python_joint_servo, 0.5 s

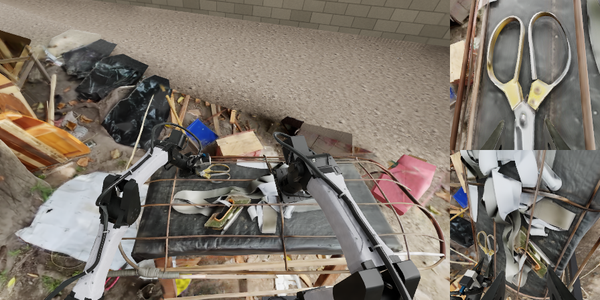R joints 9 83 82 -70 0 90, 313 -259 207, 34 6 -94, -93 -15 -34, 39. L joints -20 152 137 -52 30 65, 527 30 25, 14 -57 -81, -99 -4 -15, 38. Camera -70 -59 830, 67 -3 -74, -2 -100 2
right.servo_j([0.156, 1.451, 1.438, -1.217, 0.003, 1.577])
right.gripper.move(0.039)
left.servo_j([-0.350, 2.658, 2.386, -0.914, 0.520, 1.128])
left.gripper.move(0.038)

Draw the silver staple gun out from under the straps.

right.gripper.move(0.040)
left.servo_j([-0.306, 2.506, 2.297, -0.987, 0.519, 1.188])
left.gripper.move(0.037)
